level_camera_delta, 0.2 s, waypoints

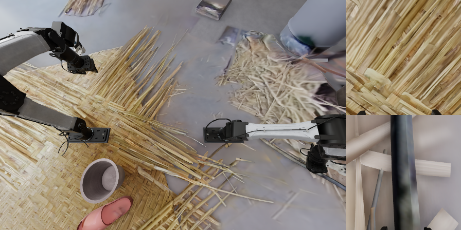R 780 727 -47, 39 78 -49, -57 -21 -80, 32. L -455 525 455, -6 97 24, 98 1 20, 59. Camera 746, 0 93 36, 100 0 0

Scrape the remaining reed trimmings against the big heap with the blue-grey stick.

R477534550506499513468 L500500500500500500501
